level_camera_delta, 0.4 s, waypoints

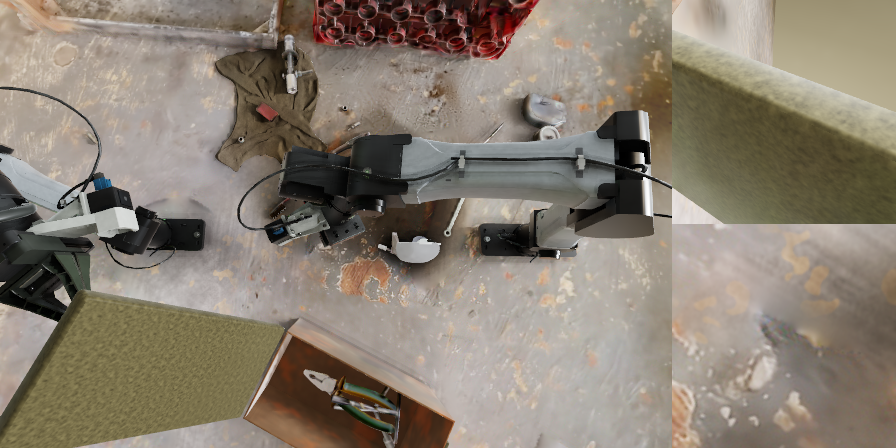R -35 585 91, -30 94 -17, -42 2 91, 47. L -269 339 -43, 68 6 -73, 4 -100 -4, 0. Camera 715, -2 99 16, 100 2 0

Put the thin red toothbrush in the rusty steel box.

R465553626500453503501
